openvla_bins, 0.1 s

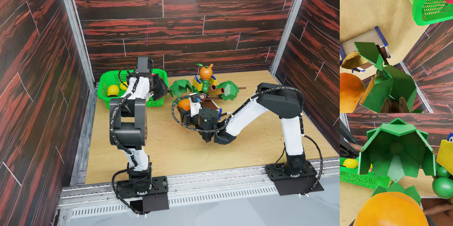R 75 -29 1020, -40 -60 70, 92 -27 29, 65. L -15 -103 1016, 51 5 86, -35 -90 25, 13. Camera 835, 0 -73 -68

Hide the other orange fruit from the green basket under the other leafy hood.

127 126 131 130 127 128 145 128 128 128 128 128 128 35
